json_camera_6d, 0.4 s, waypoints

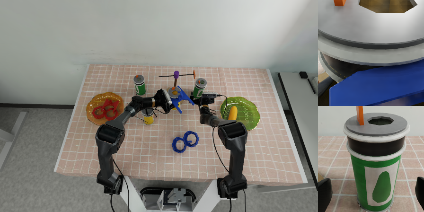R 264 -77 1126, 1 -67 75, 100 0 -1, 98. L 85 -33 995, 87 -8 48, 33 82 -47, 67. Camera 1034, -1 -49 -87
{"right": {"position": [0.264, -0.077, 1.126], "rotation": [-0.005, -0.745, -0.667, 1.000, 0.003, -0.010], "gripper": 0.098}, "left": {"position": [0.085, -0.033, 0.995], "rotation": [0.357, -0.570, -0.740, 0.330, 0.818, -0.471], "gripper": 0.067}}

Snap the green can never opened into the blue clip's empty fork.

{"right": {"position": [0.264, -0.078, 1.124], "rotation": [-0.004, -0.744, -0.668, 1.000, 0.003, -0.009], "gripper": 0.098}, "left": {"position": [0.085, -0.039, 0.993], "rotation": [0.344, -0.572, -0.744, 0.344, 0.814, -0.467], "gripper": 0.026}}
